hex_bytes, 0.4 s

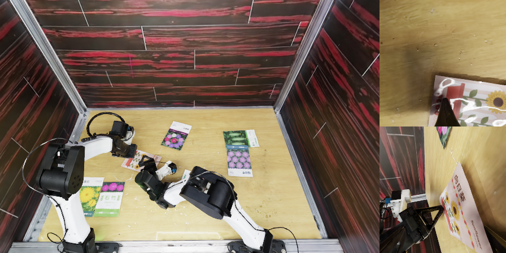R -200 830 452, -36 36 86, 14 93 -33, 95. L -302 865 539, 6 93 36, 99 0 -16, 0. Camera 883, -1 77 63, 100 1 0

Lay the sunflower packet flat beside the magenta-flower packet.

80D7E87E37FD7F980CA4B8788017487FF8097ECFFF
